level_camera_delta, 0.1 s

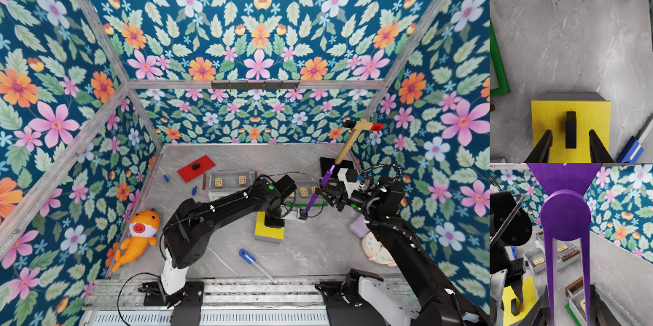R 271 545 340, -80 17 57, 58 0 81, 39. L 134 693 266, 33 94 -6, -18 0 -98, 38. Camera 804, 0 77 63, 100 0 0

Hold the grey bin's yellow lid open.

R500500500500500500499 L488493502500499503500
